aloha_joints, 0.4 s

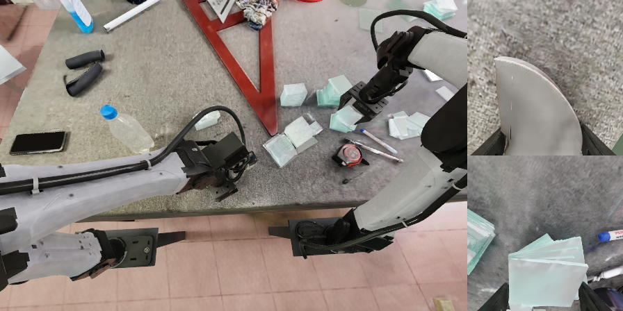R joints -18 118 93 -67 0 38, 369 -420 53, -2 1 -100, -83 -56 1, 64. L joints -58 101 57 -33 3 7, 176 1 14, 9 -23 -97, -91 -41 1, 66. Camera 45 -8 557, 36 -4 -93, -5 -100 2
[-1.016, 1.758, 1.001, -0.579, 0.050, 0.121, 0.72, -0.317, 2.068, 1.631, -1.163, 0.008, 0.658, 0.70]

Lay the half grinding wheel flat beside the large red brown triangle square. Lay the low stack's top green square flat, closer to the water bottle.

[-0.956, 1.676, 1.175, -0.845, 0.042, 0.144, 0.66, -0.242, 1.950, 1.661, -1.309, 0.011, 0.674, 0.63]
